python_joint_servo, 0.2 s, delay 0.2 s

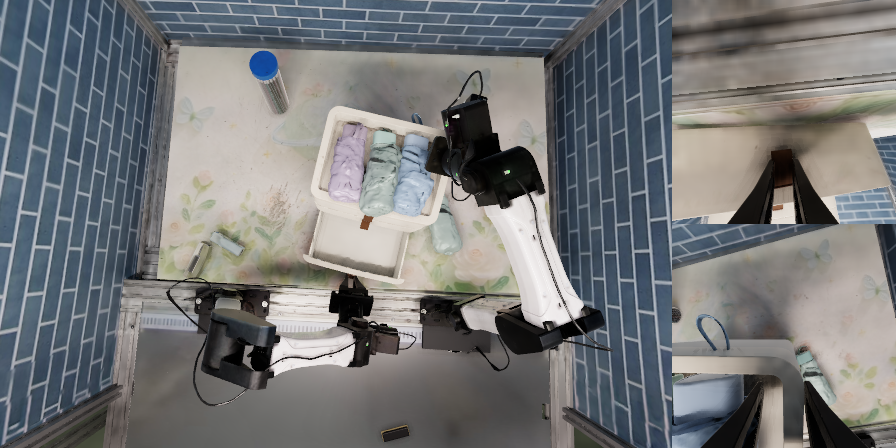R joints 24 95 102 -73 12 32, 356 -189 261, 43 -2 -90, -19 -98 -7, 40. L joints -97 109 67 -54 -42 86, 78 -12 57, 68 1 -74, 6 100 7, 18. Camera 124 24 926, 11 1 -99, 5 -100 -1
right.servo_j([0.415, 1.649, 1.776, -1.278, 0.208, 0.562])
right.gripper.move(0.040)
left.servo_j([-1.692, 1.903, 1.163, -0.936, -0.734, 1.506])
left.gripper.move(0.018)

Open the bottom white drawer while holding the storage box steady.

right.servo_j([0.416, 1.641, 1.768, -1.293, 0.228, 0.551])
left.servo_j([-1.711, 1.873, 1.139, -0.947, -0.699, 1.485])
left.gripper.move(0.013)
